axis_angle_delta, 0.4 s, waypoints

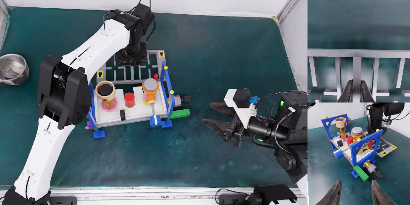R 218 -157 190, 46 82 -35, 86 -51 -5, 49. L 482 60 48, 25 1 -97, 7 -100 0, 10. Camera -14 21 724, 44 -5 -90, -2 -100 5

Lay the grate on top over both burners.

right position: 1.7 1.0 1.8; rotation: 0.65 0.73 -0.20 7.7; gripper: 5.0
left position: 1.1 -0.5 1.2; rotation: -0.81 -0.38 0.44 7.8; gripper: 0.0
